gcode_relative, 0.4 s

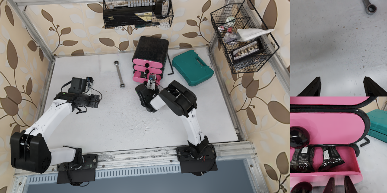R 428 -124 48, 89 -32 -32, -33 -94 3, 13. L 295 226 128, 46 -13 -88, -27 -96 0, 65. Camera -193 -37 969, 50 -3 -87, -8 -100 -1

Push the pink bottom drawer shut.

T1 G91 G1 X25.6 Y-8.1 Z-4.2 A-0.1 B0.2 C-0.1 S11.7
T2 G91 G1 X0.0 Y0.0 Z0.0 A0.0 B0.0 C0.0 S64.7
